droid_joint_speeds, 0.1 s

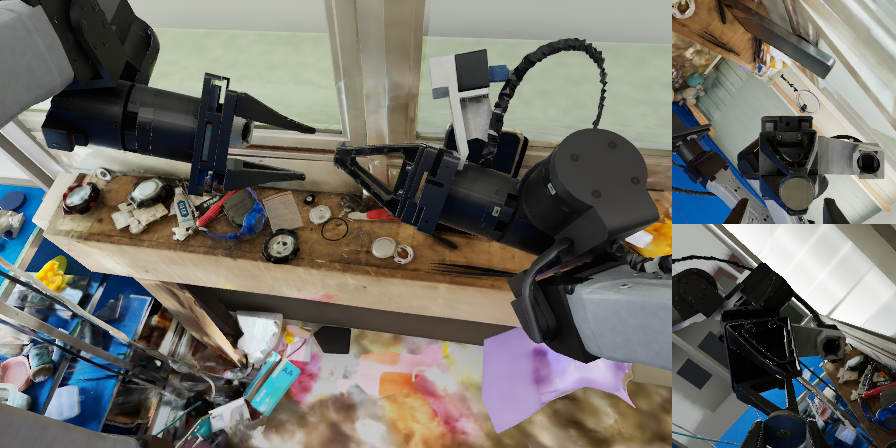R joints 28 101 37 74 -50 56, 303 77 221, 20 97 12, 66 -5 -75, 24. L joints 10 95 75 -74 67 -41, 307 128 219, 14 -91 -38, 73 -16 66, 40. Camera 64 22 536, 47 16 -87, 17 -98 -9

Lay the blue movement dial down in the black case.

[0.00, 0.00, 0.00, 0.00, 0.00, 0.00, 0.80, -0.01, -0.01, -0.01, 0.02, -0.01, -0.02, 0.57]
